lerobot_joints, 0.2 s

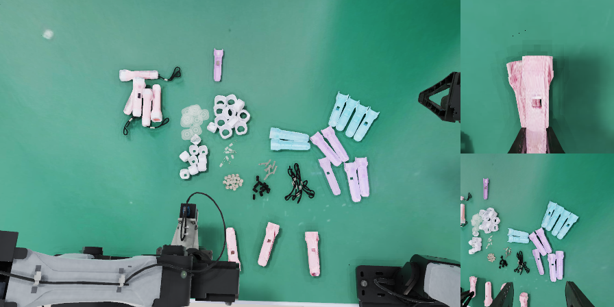R joints -7 75 85 -76 -24 0, 283 -274 281, 42 36 -83, 6 -93 -37, 48. L joints -90 78 34 -47 -13 -89, 38 132 26, 23 2 -97, -2 -100 -3, 18. Camera 17 39 819, 30 2 -95, 3 -100 -1
{"right_j1.pos": -6.7, "right_j2.pos": 75.3, "right_j3.pos": 85.2, "right_j4.pos": -75.7, "right_j5.pos": -24.1, "right_j6.pos": 0.3, "right_grip.pos": 52, "left_j1.pos": -90.0, "left_j2.pos": 78.2, "left_j3.pos": 34.0, "left_j4.pos": -46.9, "left_j5.pos": -13.2, "left_j6.pos": -89.0, "left_grip.pos": 20}

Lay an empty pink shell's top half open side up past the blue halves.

{"right_j1.pos": -6.7, "right_j2.pos": 75.3, "right_j3.pos": 85.2, "right_j4.pos": -75.7, "right_j5.pos": -24.1, "right_j6.pos": 0.3, "right_grip.pos": 50, "left_j1.pos": -90.0, "left_j2.pos": 78.2, "left_j3.pos": 34.0, "left_j4.pos": -46.9, "left_j5.pos": -13.2, "left_j6.pos": -89.0, "left_grip.pos": 10}
